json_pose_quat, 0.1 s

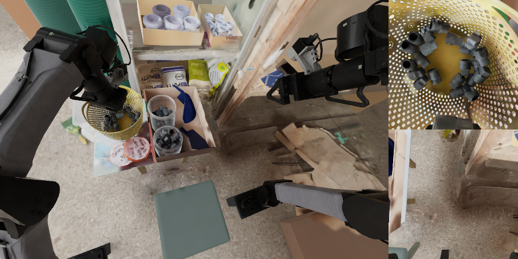R 272 -369 308, 47 -1 -88, 0 -100 1, 92. L 416 114 166, 16 -7 -98, -51 -86 -2, 29. Camera 79 27 623, 38 -27 -88, -31 -94 16
{"right": {"position": [0.272, -0.369, 0.308], "rotation": [0.003, 0.971, -0.001, 0.240], "gripper": 0.092}, "left": {"position": [0.416, 0.114, 0.166], "rotation": [0.013, 0.960, -0.266, 0.087], "gripper": 0.029}}

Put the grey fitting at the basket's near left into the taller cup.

{"left": {"position": [0.420, 0.055, 0.207], "rotation": [0.053, 0.927, -0.309, 0.206], "gripper": 0.000}}
